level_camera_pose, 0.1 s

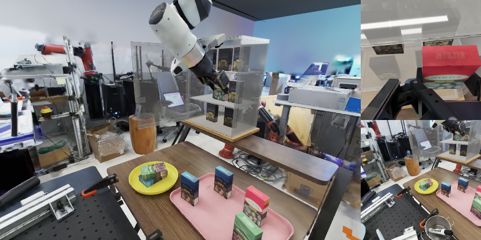R 154 97 671, 64 65 41, 53 0 -85, 58. Camera 427, 0 32 95, 100 0 0
R539524418564565541553500415058

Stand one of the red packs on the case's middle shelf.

R544527421564567538551500414058
